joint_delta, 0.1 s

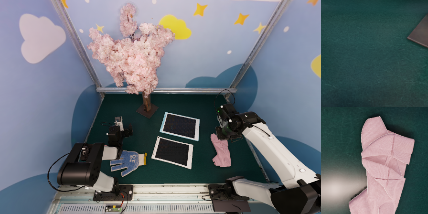R joints 14 74 70 -76 14 10, 239 -288 190, 22 -21 -95, 0 -98 21, 27. L joints -1 91 18 49 -4 -1, 373 316 77, 92 7 -39, 7 -100 -1, 95. Camera -56 70 799, 64 -1 -77, -1 -100 1

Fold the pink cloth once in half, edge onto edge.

R497500499507496498500
